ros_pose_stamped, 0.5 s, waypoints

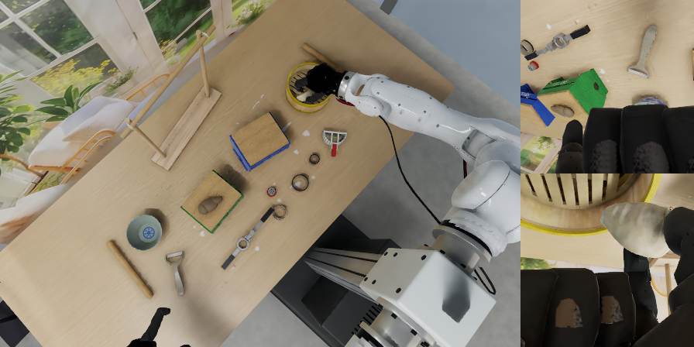R 481 -322 117, 12 56 -82, -97 23 1, 21, tips -4 -136 176, 1 -178 181, 3 -140 115, 13 -136 104, 23 -130 90. L 282 429 275, -44 -69 -58, 84 -9 -53, 83, tips -64 103 182, -62 211 182, -9 137 114, 2 136 103, 13 133 91. Camera 287 129 1130, 12 -16 -98, -75 -66 1
right_pose: {position: {x: 0.4807, y: -0.3219, z: 0.1168}, orientation: {x: -0.592, y: 0.747, z: 0.191, w: 0.234}}
right_gripper: {position: 0.0213}
right_thumb: {thumb_x: -0.0042, thumb_y: -0.1364, thumb_z: 0.1762}
right_index: {index_x: 0.0015, index_y: -0.1777, index_z: 0.1808}
right_middle: {middle_x: 0.0034, middle_y: -0.1395, middle_z: 0.1145}
right_ring: {ring_x: 0.0128, ring_y: -0.1363, ring_z: 0.1037}
right_little: {little_x: 0.0226, little_y: -0.1302, little_z: 0.0904}
left_pose: {position: {x: 0.2816, y: 0.4287, z: 0.2753}, orientation: {x: 0.584, y: 0.670, z: -0.454, w: 0.067}}
left_gripper: {position: 0.0830}
left_thumb: {thumb_x: -0.0639, thumb_y: 0.1028, thumb_z: 0.1819}
left_index: {index_x: -0.0620, index_y: 0.2113, index_z: 0.1824}
left_middle: {middle_x: -0.0087, middle_y: 0.1368, middle_z: 0.1138}
left_ring: {ring_x: 0.0020, ring_y: 0.1357, ring_z: 0.1031}
left_little: {little_x: 0.0129, little_y: 0.1326, little_z: 0.0906}

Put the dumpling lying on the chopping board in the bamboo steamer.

right_pose: {position: {x: 0.4808, y: -0.3690, z: 0.0870}, orientation: {x: -0.530, y: 0.793, z: 0.175, w: 0.244}}
right_gripper: {position: 0.0144}
right_thumb: {thumb_x: -0.0045, thumb_y: -0.1365, thumb_z: 0.1763}
right_index: {index_x: 0.0012, index_y: -0.1782, index_z: 0.1810}
left_pose: {position: {x: 0.2816, y: 0.4287, z: 0.2754}, orientation: {x: 0.584, y: 0.670, z: -0.454, w: 0.067}}
left_gripper: {position: 0.0825}
left_thumb: {thumb_x: -0.0641, thumb_y: 0.1026, thumb_z: 0.1819}
left_index: {index_x: -0.0622, index_y: 0.2114, index_z: 0.1824}
